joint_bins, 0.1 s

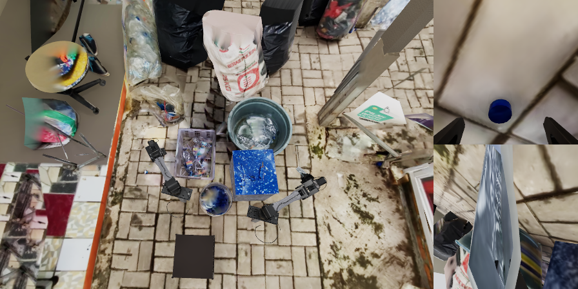R joints -47 178 119 -15 -43 70, 435 -601 -252, 63 32 -70, -76 46 -47, 13. L joints 47 188 120 -14 0 0, 312 640 -375, 9 9 -99, 72 -69 0, 90. Camera -233 -45 1748, 35 9 -93, 26 -97 0

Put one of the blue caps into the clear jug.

128 128 128 128 128 128 0 128 128 126 130 128 128 255
